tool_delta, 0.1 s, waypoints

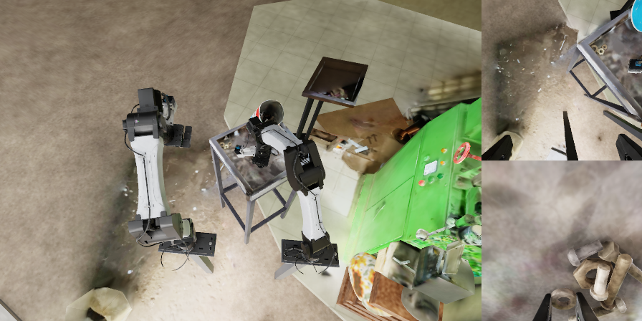R 96 975 541, 2 100 -1, 25 1 97, 22. L -213 687 478, 5 88 46, 100 -1 -9, 95. Camera 988, 1 87 50, 100 -1 0

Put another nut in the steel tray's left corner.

R501503487499501500496 L500500500
